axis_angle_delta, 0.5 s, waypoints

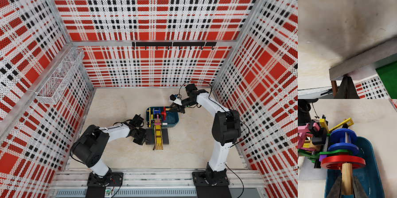R 387 -96 168, -1 81 -59, 100 1 -1, 16. L 225 64 35, 0 -52 -85, 87 -42 25, 0. Camera -125 52 895, 64 0 -77, -1 -100 0

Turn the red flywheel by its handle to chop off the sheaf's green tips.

right position: -2.0 0.1 0.0; rotation: 0.85 -0.42 0.33 1.0; gripper: 0.0
left position: -1.3 1.6 -2.2; rotation: 0.87 0.49 0.04 5.8
